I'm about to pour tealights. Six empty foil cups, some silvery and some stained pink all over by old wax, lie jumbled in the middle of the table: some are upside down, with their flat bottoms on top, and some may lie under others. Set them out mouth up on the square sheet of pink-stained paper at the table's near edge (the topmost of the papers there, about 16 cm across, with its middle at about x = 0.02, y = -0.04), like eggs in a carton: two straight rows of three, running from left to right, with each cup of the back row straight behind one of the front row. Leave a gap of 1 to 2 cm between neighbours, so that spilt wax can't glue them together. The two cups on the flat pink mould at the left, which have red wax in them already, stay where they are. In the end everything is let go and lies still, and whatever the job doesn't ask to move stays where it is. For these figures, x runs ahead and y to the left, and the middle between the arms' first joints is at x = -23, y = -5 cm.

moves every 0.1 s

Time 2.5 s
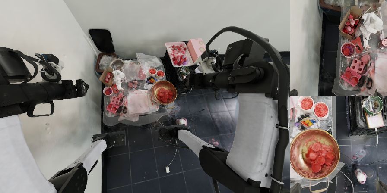C573 R568596300496590544600499510092 L430593287493587548599500513092

R488508504500495500460
R476517509500490500460
R474517509501489500460
R472517508501488500477
R470517509502487500489
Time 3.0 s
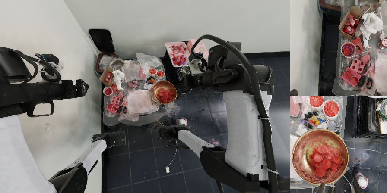C573 R559603304491590542598500522030 L430593287493587548599500513092

R466519510502485500500
R475513506502488500500
R474514506502488501500
R470517509502486501500
R463521510501484501500
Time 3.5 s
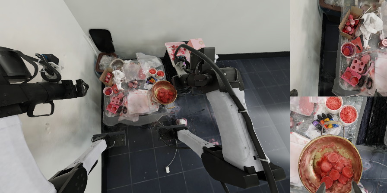C573 R550610308485589543593498536030 L430593287493587548599500513092

R471517507500487501500
R471518507500486501500
R468518510501485501500
R462522511500483502500
R470519507499486501500
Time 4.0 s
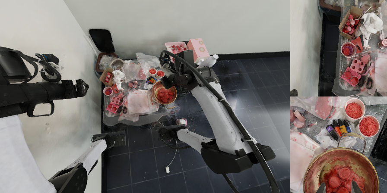C573 R536619312477589539585498553030 L430593287493587548599500513092

R470519506500486501500
R467518508501484502500
R462523509501482502500
R470519505499486501500
R469519505499485501500
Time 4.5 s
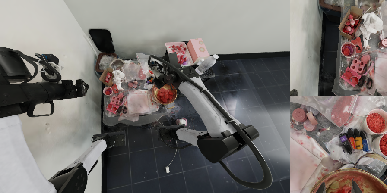C573 R525628316471589535574498567030 L430593287493587548599500513092

R466518508501484502500
R461521511501482502500
R469516507501485502500
R468514508502485502500
R465512511503484503500
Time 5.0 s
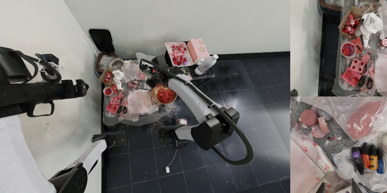C573 R513638319465589529562499579030 L430593287493587548599500513092

R461515512502483503500
R466509512503485503500
R470504512504487504500
R473501512504488504500
R475502512504489504500
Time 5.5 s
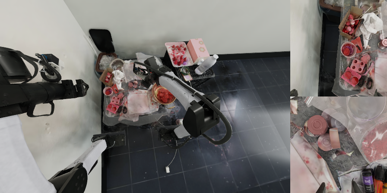C573 R505646321462590523550499587030 L430593287493587548599500513092

R477502510503490504500
R480500509503492504500
R481497509504493504500
R482496508504493504500
R482495508503494504500
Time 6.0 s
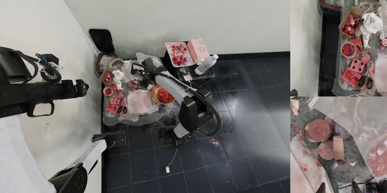C573 R501651323460590520543499590030 L430593287493587548599500513092

R483496508503494504500
R483496509503494504500
R485494507503495504500
R486492507503496504500
R487490506503496504500
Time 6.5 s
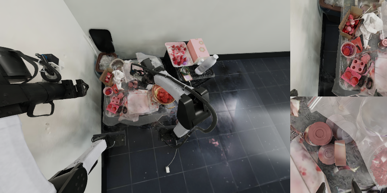C573 R499653323459589519541500591030 L430593287493587548599500513092

R488490506503497504500
R488491506503497503500
R489491506503497503500
R489491506503497503500
R489491507503497503500
R490491507503497503500
R490491506503497503500
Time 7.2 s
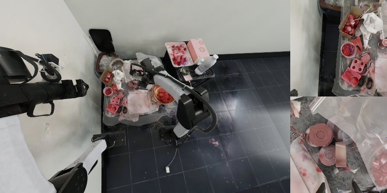C573 R498652323459589519540499592030 L430593287493587548599500513092

R490491506502498503500
R490492506502498503500
R490491506502498503500
R490492506502498503500
R490492506502498503500
R490492505502498503500
R490492505502498503500
R491492505502498503500
R490492505502498503500
R490492505502498503500
R490492505502498503500
R490492505502498503500
R490492505502498503500
R492493504502498503500
R495495502
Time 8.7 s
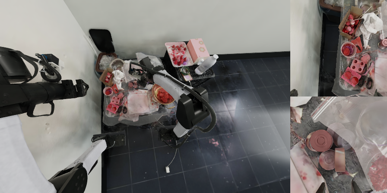C573 R497651325457588519539498592030 L430593287493587548599500513092

R497498502
R498498502
R498498502
R494502504
R491505507500499501500
R490507507
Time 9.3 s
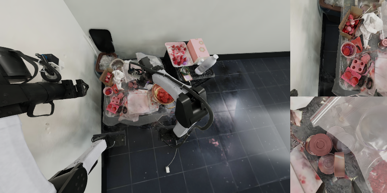C573 R495652325456588519538499592030 L430593287493587548599500513092

R491506506
R492505505
R493504505
R494505504
R495506503
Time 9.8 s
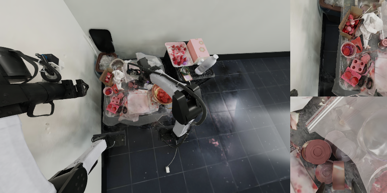C573 R492655327456588518537499593030 L430593287493587548599500513092

R495504503
R497502502
R498500502
R499499502
R499499502
R499499502
R499499502
R499499502
R499499502
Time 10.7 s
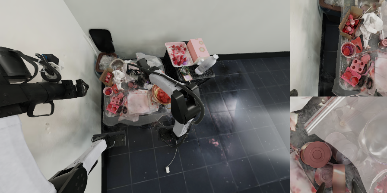C573 R492656327456588518536499593030 L430593287493587548599500513092

R499499502
hold
hold
hold
hold
R500500500500500501479
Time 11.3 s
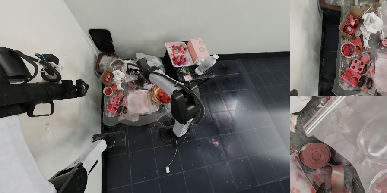C573 R491656328456588519537499593025 L430593287493587548599500513092

R500500500500499501479
R500501499500499500490
hold
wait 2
R500490500502500501506
R500479502504500502500
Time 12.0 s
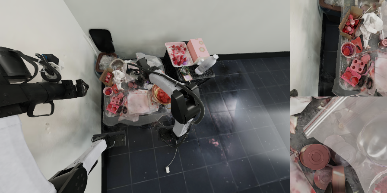C573 R491656328455587519537499593014 L430593287493587548599500513092

R499467502507500504500
R499456503509500505500
R500455496514498500500
R501459489518497493500
R503471479520496487500
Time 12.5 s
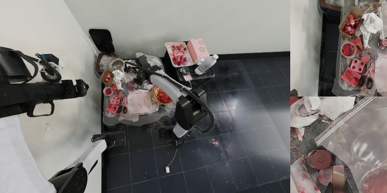C573 R489646328453584527536490593014 L430593287493587548599500513092

R508485473520496483500
R514492474520497481500
R517493476520498480500
R518491478521498481500 L513507502497500499483
R518489479522498482500 L527514504493499498483
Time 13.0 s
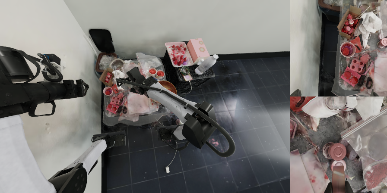C573 R487643314467583544522461590014 L433593288494588548599500511080

R518491486517499485500 L525515503493498498492
R518491488516500487500 L524518503491496498500
R517492488516500488500 L527519503490495498500
R516492484516499487500 L532521505489495498500
R516490483517499488500 L532522505489494498500
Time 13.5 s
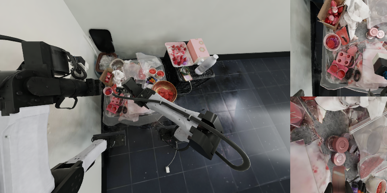C573 R488641307474578557511444582014 L447600290498593536600498509076

R516490485518499488500 L532522505489493498500
R518490484518500488500 L534522505489493498500
R518491484517500488500 L534521506490493498500
R518491484518500488500 L535520506490493498500
R517490485518500489500 L535518506491494498500
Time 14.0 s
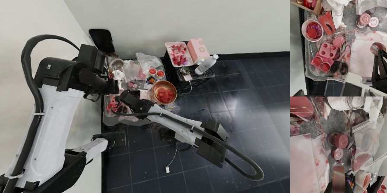C573 R488640299478568570499429570014 L462611292500598519599498511076

R518490484519501489500 L536516508491494498500
R518489485519501490500 L537513509492494497500
R519489485519501490500 L539513509493494497500
R519489484519502490500 L541515508492495496500
R519489484519502490500 L541515507492495495500
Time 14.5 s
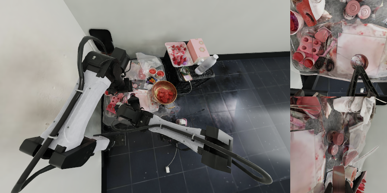C573 R487638290479555581489417554014 L477620294500600506599499514076

R519489486518502492500 L538514506492495495500
R520490491515503493500 L530509504494496496500
R520491497511504494500 L523509501495497496500
R518492501508505496500 L518510499496497496500
R516493502506504497500 L516511498496497496500
